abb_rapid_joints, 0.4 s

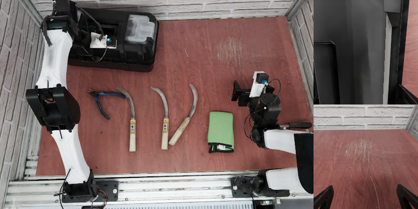R joints 3 89 17 52 3 1, 376 -302 92, 93 -3 -36, -2 -100 1, 95. L joints 3 134 130 -67 19 100, 534 273 145, 33 -32 -89, -92 13 -38, 95. Camera 10 50 915, 33 1 -94, -3 -100 -2
T_ROB_R: MoveAbsJ [2.5,88.9,16.7,52.2,3.4,1.0], vmax, fine, tool0;
T_ROB_R: g_MoveTo 94.6;
T_ROB_L: MoveAbsJ [2.6,133.7,130.3,-66.7,19.4,100.3], vmax, fine, tool0;
T_ROB_L: g_MoveTo 94.6;

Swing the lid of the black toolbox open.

T_ROB_L: MoveAbsJ [4.0,129.6,123.1,-66.1,21.4,101.8], vmax, fine, tool0;
